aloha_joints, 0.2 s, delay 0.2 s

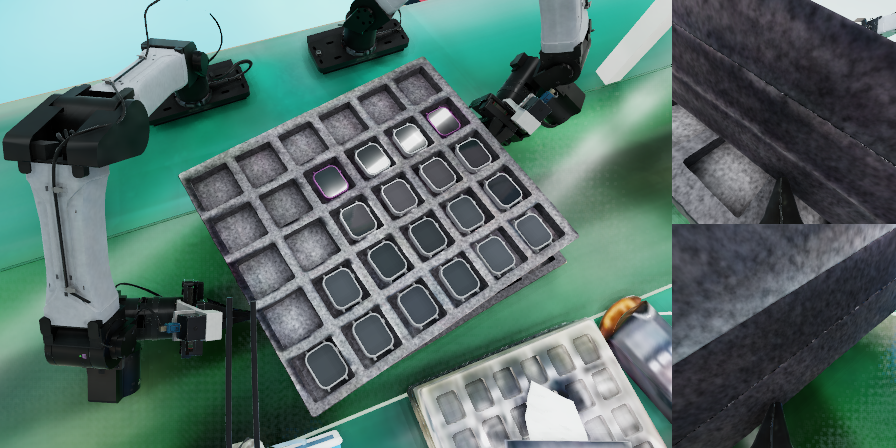R joints -26 148 109 -81 -72 -103, 439 -207 49, 29 92 -26, 88 -36 -31, 0. L joints 40 125 67 -59 72 96, 331 238 58, 51 -81 -27, -73 -58 36, 0. Camera 588 -158 690, -34 18 -92, 39 92 4
[0.700, 2.189, 1.176, -1.026, 1.265, 1.669, 0.00, -0.461, 2.587, 1.906, -1.418, -1.263, -1.797, 0.00]

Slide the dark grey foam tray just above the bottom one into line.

[0.694, 2.142, 1.146, -0.900, 1.268, 1.579, 0.00, -0.475, 2.509, 1.831, -1.309, -1.254, -1.739, 0.00]
